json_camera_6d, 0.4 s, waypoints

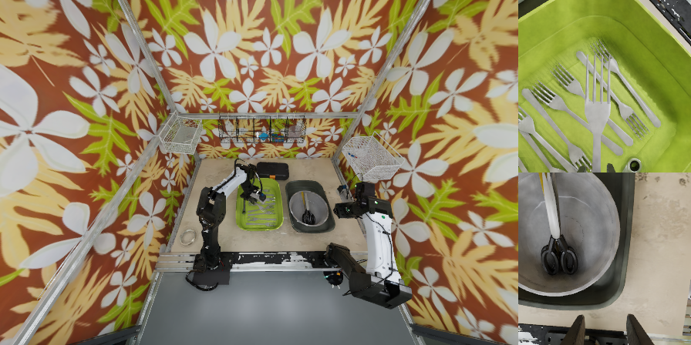R 399 193 727, -3 31 95, 100 -7 6, 35. L -29 175 862, 29 78 56, -63 60 -50, 18. Camera 893, 0 -63 -78
{"right": {"position": [0.399, 0.193, 0.727], "rotation": [-0.085, -0.947, 0.309, 0.996, -0.071, 0.058], "gripper": 0.035}, "left": {"position": [-0.029, 0.175, 0.862], "rotation": [0.723, 0.202, -0.661, -0.625, 0.597, -0.503], "gripper": 0.018}}

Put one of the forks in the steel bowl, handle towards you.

{"right": {"position": [0.399, 0.194, 0.727], "rotation": [-0.086, -0.947, 0.310, 0.996, -0.071, 0.059], "gripper": 0.034}, "left": {"position": [-0.036, 0.167, 0.847], "rotation": [0.715, 0.210, -0.666, -0.635, 0.595, -0.493], "gripper": 0.005}}
